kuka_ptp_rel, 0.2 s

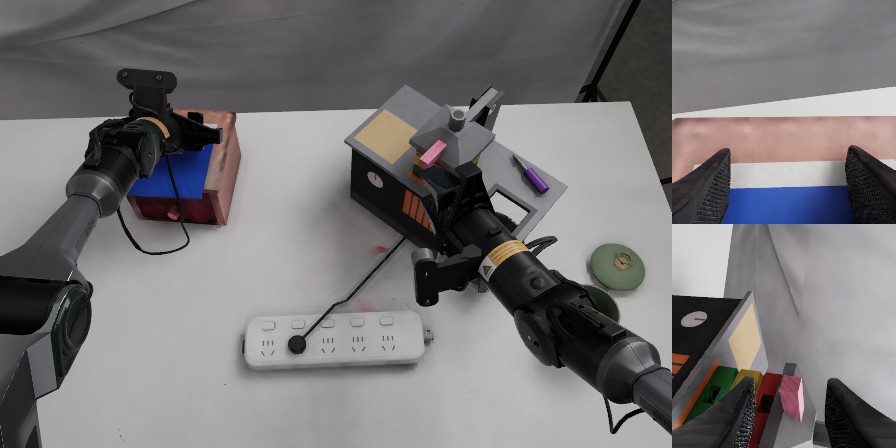R joints 7 88 -44 -5 -23 -85, 410 -114 245, 87 42 -26, 23 11 97, 38. L joints -5 134 -104 1 17 0, 622 236 121, 76 -7 -65, -10 -99 -1, 60. Camera 8 6 847, 51 -1 -86, -2 -100 0

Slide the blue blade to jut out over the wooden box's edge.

R: GRIP(40.1)
L: PTP_REL {A1 0.01, A2 -0.84, A3 1.55, A4 0.01, A5 -0.70, A6 -0.01}
L: GRIP(60.2)
